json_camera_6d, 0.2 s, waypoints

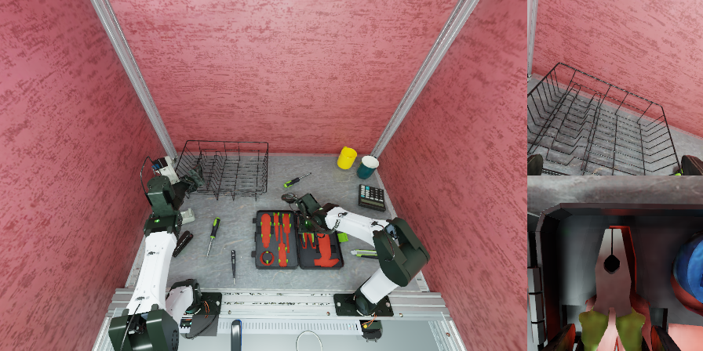R 190 228 926, -2 37 93, 100 1 2, 57. L -273 -14 758, 5 -64 77, 90 -30 -30, 99. Camera 898, 1 -62 -78
{"right": {"position": [0.190, 0.228, 0.926], "rotation": [0.002, -0.928, 0.373, 1.000, 0.011, 0.021], "gripper": 0.057}, "left": {"position": [-0.273, -0.014, 0.758], "rotation": [-0.426, -0.710, -0.562, 0.904, -0.302, -0.303], "gripper": 0.099}}

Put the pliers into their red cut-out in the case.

{"right": {"position": [0.191, 0.230, 0.931], "rotation": [0.009, -0.926, 0.378, 1.000, 0.012, 0.005], "gripper": 0.016}, "left": {"position": [-0.273, -0.014, 0.758], "rotation": [-0.425, -0.709, -0.562, 0.904, -0.302, -0.303], "gripper": 0.099}}
